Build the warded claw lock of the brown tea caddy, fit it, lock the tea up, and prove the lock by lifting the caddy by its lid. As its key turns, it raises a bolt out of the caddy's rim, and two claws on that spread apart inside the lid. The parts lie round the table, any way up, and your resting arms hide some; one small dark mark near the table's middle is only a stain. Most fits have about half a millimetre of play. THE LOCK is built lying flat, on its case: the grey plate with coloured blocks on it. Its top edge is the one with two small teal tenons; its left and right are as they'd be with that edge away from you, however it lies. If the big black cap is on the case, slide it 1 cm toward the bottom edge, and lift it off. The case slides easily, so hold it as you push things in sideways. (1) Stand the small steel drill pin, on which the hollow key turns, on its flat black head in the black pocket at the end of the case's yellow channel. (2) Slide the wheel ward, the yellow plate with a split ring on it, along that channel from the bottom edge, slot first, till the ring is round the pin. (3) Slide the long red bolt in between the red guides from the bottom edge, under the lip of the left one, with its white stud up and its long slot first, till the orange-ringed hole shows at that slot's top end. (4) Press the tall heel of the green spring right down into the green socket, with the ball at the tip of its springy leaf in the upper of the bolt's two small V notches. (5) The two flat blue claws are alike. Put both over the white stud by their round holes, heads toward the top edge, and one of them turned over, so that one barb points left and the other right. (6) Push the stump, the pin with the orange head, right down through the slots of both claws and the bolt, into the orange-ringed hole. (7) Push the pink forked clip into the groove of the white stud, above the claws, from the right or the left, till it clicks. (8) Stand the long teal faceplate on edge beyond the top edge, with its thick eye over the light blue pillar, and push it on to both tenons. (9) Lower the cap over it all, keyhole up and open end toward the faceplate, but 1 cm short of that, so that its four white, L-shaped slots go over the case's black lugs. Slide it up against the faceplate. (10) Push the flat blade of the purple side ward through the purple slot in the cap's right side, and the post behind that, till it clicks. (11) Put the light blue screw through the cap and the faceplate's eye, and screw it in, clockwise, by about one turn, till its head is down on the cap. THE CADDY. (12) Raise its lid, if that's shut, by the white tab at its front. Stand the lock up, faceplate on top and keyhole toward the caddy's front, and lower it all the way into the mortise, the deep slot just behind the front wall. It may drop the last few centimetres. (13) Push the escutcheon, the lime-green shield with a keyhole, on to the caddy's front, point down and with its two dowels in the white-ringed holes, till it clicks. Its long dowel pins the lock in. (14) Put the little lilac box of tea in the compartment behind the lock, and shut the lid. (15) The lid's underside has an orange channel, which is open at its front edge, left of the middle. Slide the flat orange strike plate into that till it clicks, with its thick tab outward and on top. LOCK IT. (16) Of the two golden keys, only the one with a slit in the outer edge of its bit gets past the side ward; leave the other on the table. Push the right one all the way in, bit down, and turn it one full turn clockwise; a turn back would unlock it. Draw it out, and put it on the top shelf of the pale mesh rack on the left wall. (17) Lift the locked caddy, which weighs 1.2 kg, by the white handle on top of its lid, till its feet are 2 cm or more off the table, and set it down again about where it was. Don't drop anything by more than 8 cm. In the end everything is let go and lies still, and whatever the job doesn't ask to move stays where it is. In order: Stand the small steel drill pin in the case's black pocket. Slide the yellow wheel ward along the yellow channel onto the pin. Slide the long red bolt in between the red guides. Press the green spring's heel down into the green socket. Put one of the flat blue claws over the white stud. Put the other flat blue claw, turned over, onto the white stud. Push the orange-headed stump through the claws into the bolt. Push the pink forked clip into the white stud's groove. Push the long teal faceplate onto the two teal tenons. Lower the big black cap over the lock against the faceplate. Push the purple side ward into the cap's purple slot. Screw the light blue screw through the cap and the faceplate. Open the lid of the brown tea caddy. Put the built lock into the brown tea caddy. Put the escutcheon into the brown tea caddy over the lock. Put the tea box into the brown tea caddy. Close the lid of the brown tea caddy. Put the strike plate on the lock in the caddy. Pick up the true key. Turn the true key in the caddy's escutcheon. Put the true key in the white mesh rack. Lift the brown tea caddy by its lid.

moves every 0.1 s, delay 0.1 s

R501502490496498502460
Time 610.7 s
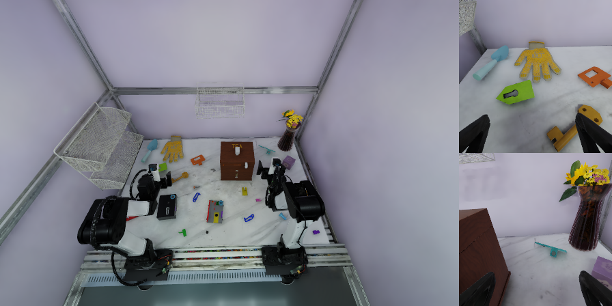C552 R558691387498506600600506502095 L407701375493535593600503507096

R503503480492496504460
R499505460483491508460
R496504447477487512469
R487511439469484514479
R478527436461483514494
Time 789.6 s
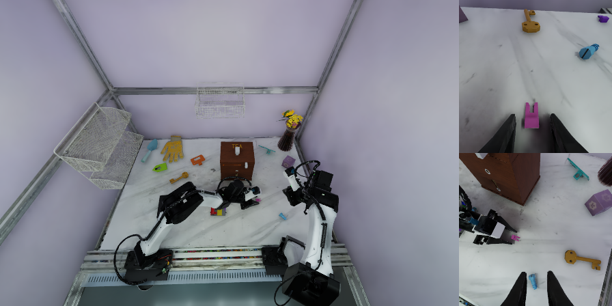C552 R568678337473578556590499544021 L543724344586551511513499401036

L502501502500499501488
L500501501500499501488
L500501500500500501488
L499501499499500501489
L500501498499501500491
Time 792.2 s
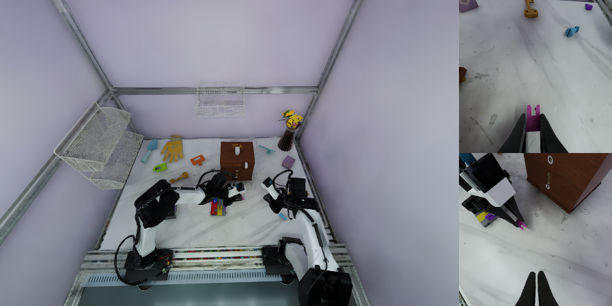C552 R543695334446573543566505575002 L516715343580560506510497401014

R421517520516466519500 L419475491503510495500
R420516519516465520500 L420474491503510493500
R418513518517465521500 L433482491503509491500
R417511518517464522500 L445491489503508491500
R428509517516470521500 L473501487502508492500
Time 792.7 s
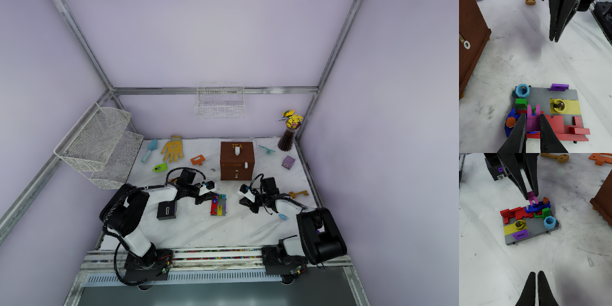C552 R514713335421560513525512596002 L483711342582557503506496400014

R438504519516476519500 L493505488502507494500
R457500514514485515500 L504500494503506495500
R471501509511491512500 L506499499503504496500
R483502506508494509500 L504496501504502496500
R488504504505496507500 L503493502504501497500
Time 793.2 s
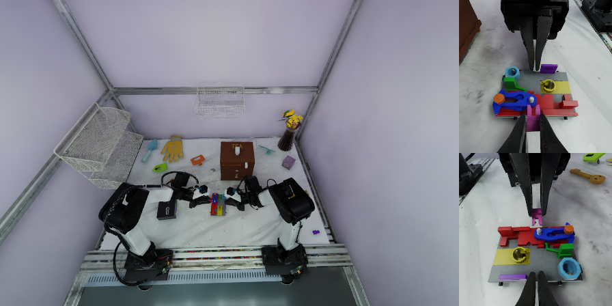C552 R497721339412548500502505600002 L478715339584554498501495400014

R491505501503497505500 L503493502503501497500
R492505500502497504500 L503492502502501497500
R494506498500497503500 L503492502502501497500
R495506497499498502500 L503492502502501497500
R497510496497499499500 L503493502502501498500
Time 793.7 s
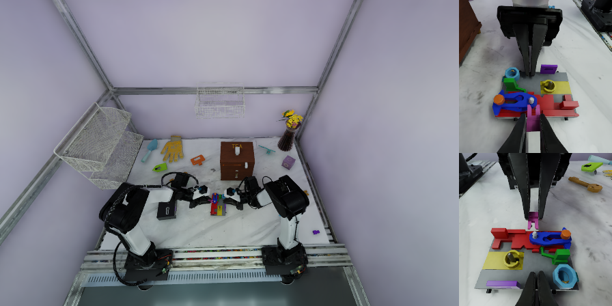C552 R495722341410544500500499600002 L478715339584553498501496400014

R499513494496500498500 L502494502
R502518493494501496500 L502495502
R504523491492502494500 L501495502
R507530488489503490500 L501495502
R511538485486504487500 L501495503
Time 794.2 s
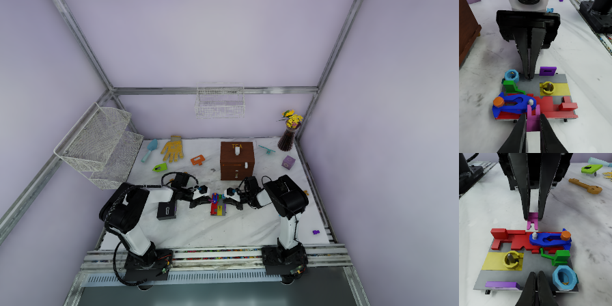C552 R495722341410543500500499600002 L478715338585553498500496400014

R515546480483505484500 L501496503
R520553477481507481500 L501496502
R520553477481507481500 L500497502
R519553477481507481500 L500498501
R519553477481507481500
R519553477481507481500
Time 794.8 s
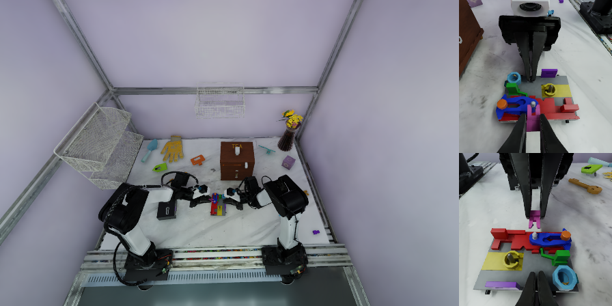C552 R495722341410543500500499600002 L479714339585552499500498400014

R519553477481506481500
R519553477482506481500
R519553477482506481500
R519553477481506481500
R519553477481506481500 L498503500
R519553477481506481500 L497506501501500500500
R519553477481506481500 L496508502
R519553477481506481500 L497509501
R519553477481507481500 L498511500
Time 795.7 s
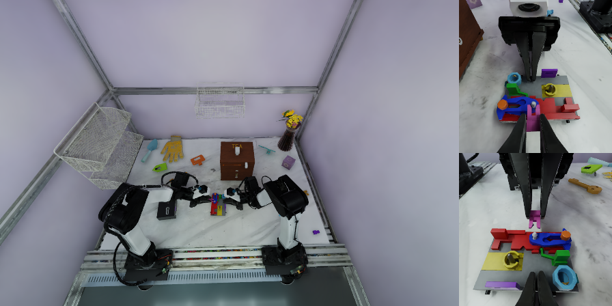C552 R495722341410543500500499600002 L479714339585552499499500400014

R519553477481507481500 L499513499
R519553477482506481500 L500513498
R519553477482506481500 L500513497
R519553477482506481500 L499513496497500501500
R519553477481506481500 L498514496496500501500
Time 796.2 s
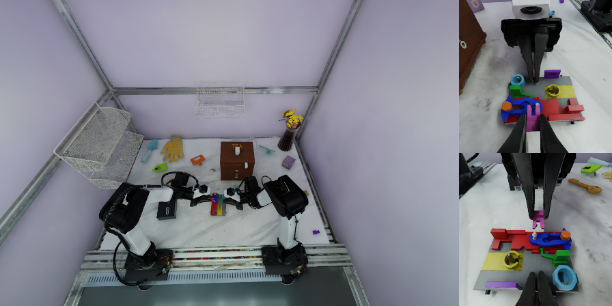C552 R495722341410543500500499600002 L479713340586551500499503400014

R519553477481506481500 L498514495496499501500
R519553477481506481500 L498513495496499501500
R519553477481506481500 L498512496496499501500
R519553477481506481500 L498511496496500501500
R519553477481506481500 L498507497497500501500
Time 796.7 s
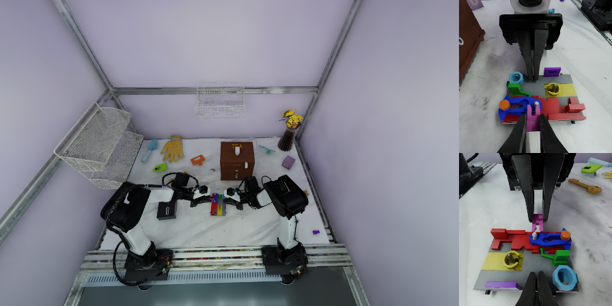C552 R495722341410543500500499600001 L479715340586551499499501400014

R519553477481506481500 L499504498
R519552477481506481500 L499501498
R519553477481506481500
R519552477481506481500
R519553477481506481500
